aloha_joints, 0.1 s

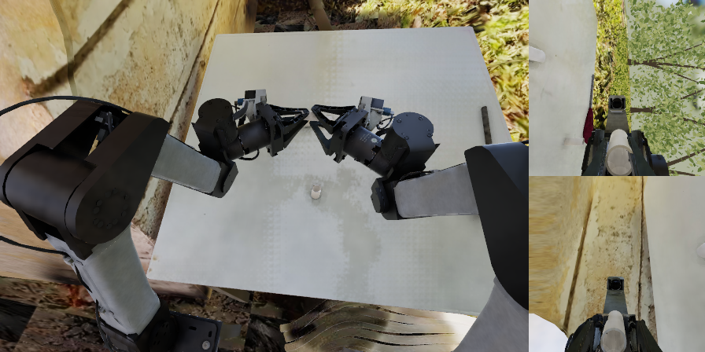R joints 15 116 46 69 -41 90, 434 -4 141, 57 82 -1, -2 0 -100, 39. L joints -12 114 44 68 43 -90, 432 24 142, 58 -82 -2, 3 0 100, 18. Camera 58 3 553, 47 16 -87, 18 -98 -8
[-0.203, 1.987, 0.767, 1.189, 0.750, -1.570, 0.19, 0.256, 2.023, 0.800, 1.210, -0.707, 1.577, 0.43]

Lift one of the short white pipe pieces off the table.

[-0.203, 1.987, 0.767, 1.189, 0.750, -1.570, 0.03, 0.255, 2.023, 0.804, 1.204, -0.708, 1.576, 0.42]
